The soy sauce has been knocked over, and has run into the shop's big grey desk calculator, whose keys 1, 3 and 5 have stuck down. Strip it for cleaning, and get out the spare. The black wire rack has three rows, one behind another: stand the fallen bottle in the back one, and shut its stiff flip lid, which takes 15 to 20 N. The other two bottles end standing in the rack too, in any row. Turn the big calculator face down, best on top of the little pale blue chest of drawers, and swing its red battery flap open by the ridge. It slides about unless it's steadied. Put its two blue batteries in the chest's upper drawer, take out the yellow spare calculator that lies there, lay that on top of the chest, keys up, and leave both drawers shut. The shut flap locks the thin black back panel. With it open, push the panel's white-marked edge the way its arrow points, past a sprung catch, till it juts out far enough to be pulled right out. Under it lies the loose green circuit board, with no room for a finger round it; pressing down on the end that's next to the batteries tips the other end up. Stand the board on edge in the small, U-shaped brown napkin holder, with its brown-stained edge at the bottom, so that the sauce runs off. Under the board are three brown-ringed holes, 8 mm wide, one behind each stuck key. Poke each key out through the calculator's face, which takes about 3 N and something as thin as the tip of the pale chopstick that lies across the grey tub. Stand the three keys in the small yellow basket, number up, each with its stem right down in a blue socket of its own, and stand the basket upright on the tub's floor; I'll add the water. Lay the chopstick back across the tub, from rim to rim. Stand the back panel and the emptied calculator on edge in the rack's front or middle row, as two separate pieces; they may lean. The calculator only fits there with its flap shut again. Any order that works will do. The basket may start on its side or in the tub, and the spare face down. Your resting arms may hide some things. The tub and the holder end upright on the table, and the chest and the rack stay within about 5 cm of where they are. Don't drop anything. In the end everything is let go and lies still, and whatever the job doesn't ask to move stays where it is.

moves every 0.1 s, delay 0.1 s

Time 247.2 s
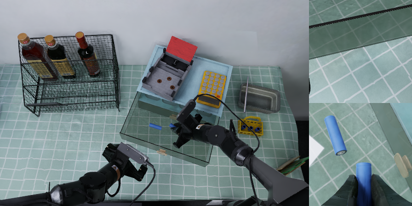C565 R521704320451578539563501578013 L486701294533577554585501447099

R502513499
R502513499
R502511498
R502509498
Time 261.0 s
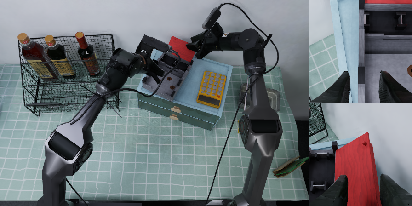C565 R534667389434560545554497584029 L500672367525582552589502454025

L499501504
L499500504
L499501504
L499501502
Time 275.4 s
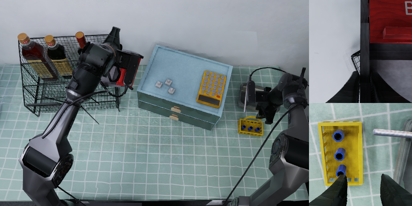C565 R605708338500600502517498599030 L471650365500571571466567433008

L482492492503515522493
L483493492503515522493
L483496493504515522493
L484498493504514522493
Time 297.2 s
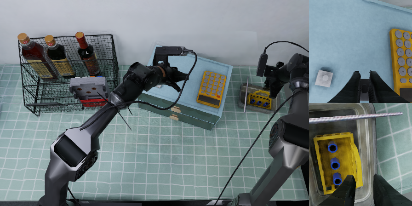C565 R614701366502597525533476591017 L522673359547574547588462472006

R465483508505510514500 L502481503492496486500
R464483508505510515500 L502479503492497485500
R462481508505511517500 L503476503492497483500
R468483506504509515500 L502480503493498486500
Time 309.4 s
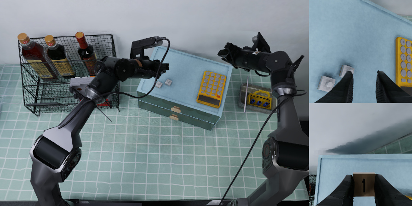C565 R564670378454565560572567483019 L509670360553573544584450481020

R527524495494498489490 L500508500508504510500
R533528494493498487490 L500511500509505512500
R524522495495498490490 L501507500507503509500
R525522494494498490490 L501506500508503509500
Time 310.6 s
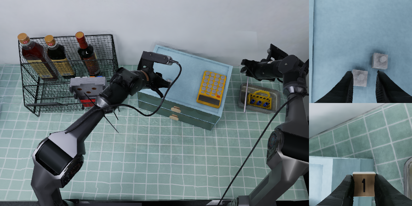C565 R592689374477585547589538475019 L506680358534579551591485462020

R528520487492497491490 L503502500508506509500
R535522484491497489490 L503503499509507510500
R527517487492498492490 L503501500508506507500
R527517486492498492490 L503499501505504503500
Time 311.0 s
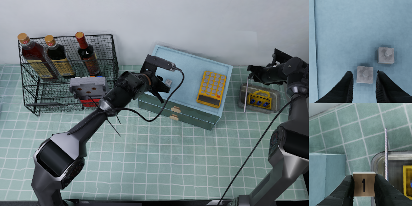C565 R601695371485590540593527474019 L505682357529579554590497456020

R529518484491498492490 L504496501504502501500
R535520481490498490490 L505495501503501500500
R526516484492498493490 L505496501
R526516483491498493490 L505496501
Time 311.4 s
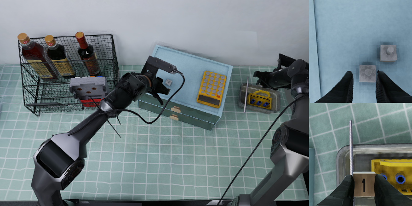C565 R611700367493594533595517473019 L505683357528579554589501454020

R529517481490498492490 L504496501
R533519479489498491490 L503497501
R531525480490498492490 L501498501
R523528484492498494490
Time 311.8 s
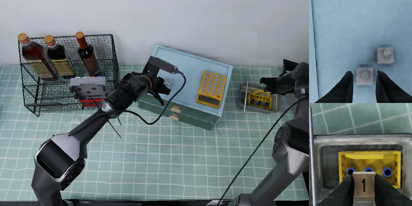C565 R620705362500597525596507473019 L506682357528578556588501453020

R516528487493499496490
R510523491495499497490
R506520494497499498490
R503518496
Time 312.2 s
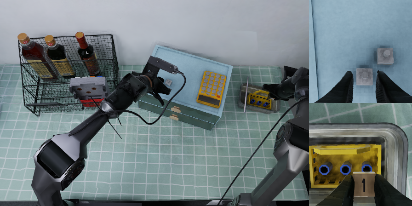C565 R625712359504598519596501473019 L506682358528578556588501453020

R502517497
R501517496
R501516496
R501515496
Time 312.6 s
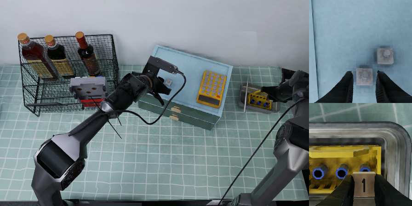C565 R625716359505598520596500473019 L506682358528578556588501453020

R501514496
R501514496
R501511496
R500508496
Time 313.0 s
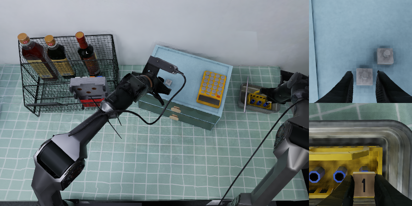C565 R625719359505598520596500474019 L506682358528578556588501453020

R500506496
R500505496
R500505496
R500505496
R500504497
R500503498
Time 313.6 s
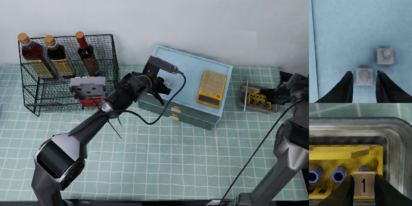C565 R625720358505598519597500474019 L506682358528578556588501453020

hold
hold
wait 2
R501500500 L502507503
R502499500 L504512505
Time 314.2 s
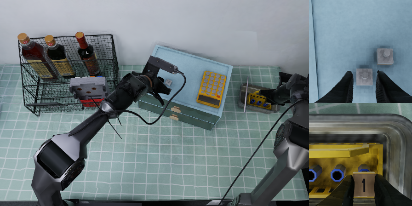C565 R625721358505598518597500474019 L506682358528578556588501453020

R502499500 L504514505
R502498501 L504518505
R501498501 L503520505
R500498501 L502520504
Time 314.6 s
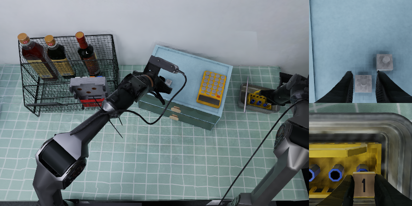C565 R626721358505598518597500474019 L508684359529577557588501453020

R500497501 L501517503
R500497501 L501517503
R501498501 L501517503
R500498501 L501518504
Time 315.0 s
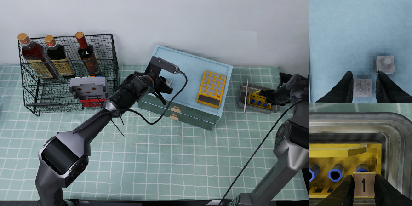C565 R626721358505598518597500474019 L508685360530577557588501453020

L501517503
L500514502
L499511501
L499510501
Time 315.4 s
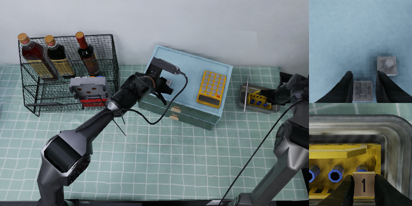C565 R626721358505598518597500474019 L509688361529577557588501453020

L499510500
L499510500
L499509500
L499507500
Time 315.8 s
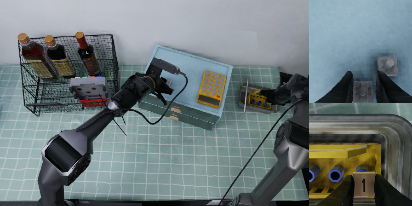C565 R626721358505598518597500474019 L509689361529577557588501453020

L499505499
L499503499
L499502499
hold
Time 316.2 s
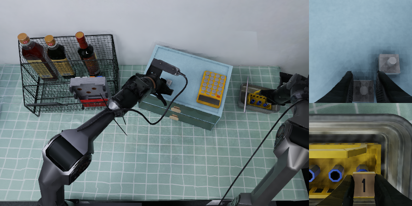C565 R626721358505598518597500474019 L509690361529578556588501453020

hold
hold
hold
R499499501 L500499500500499499486
R498500502 L500499500500499500486
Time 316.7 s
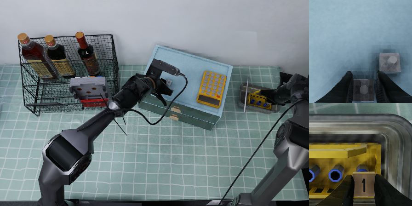C565 R626721358505598518597500474019 L509690361528578556588501453015

R498500502
R498500502
R498500501
R498501501
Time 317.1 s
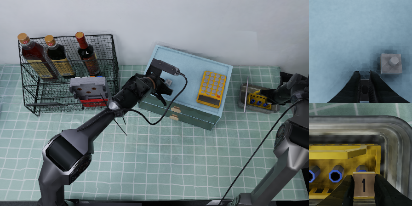C565 R626720358505598518597500474019 L508690361528578556589501454007

R498501501 L501499500500500500506
R498501501
R498501501
hold
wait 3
